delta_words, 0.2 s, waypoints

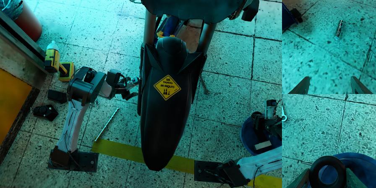R 558 1011 172, -1 85 53, 100 3 -2, 59. L -69 1084 353, 70 68 21, 31 -2 -95, 70. Camera 1165, -3 96 28, 100 3 0

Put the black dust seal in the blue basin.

R right 10 up 3 near 26 tipaway 2 ccw 4 tipright 1 close 41 L right 0 tipaway 0 open 1
